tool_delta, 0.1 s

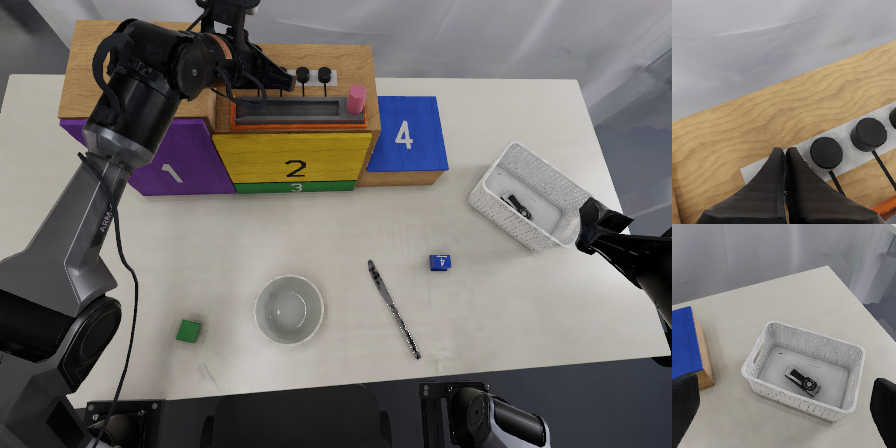R 387 361 122, 26 58 77, 94 2 -33, 97. L -81 437 391, 26 71 66, 93 -1 -36, 0. Camera 707, 8 95 30, 100 -9 0

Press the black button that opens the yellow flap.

R503499498501502498501 L505500499500503501500
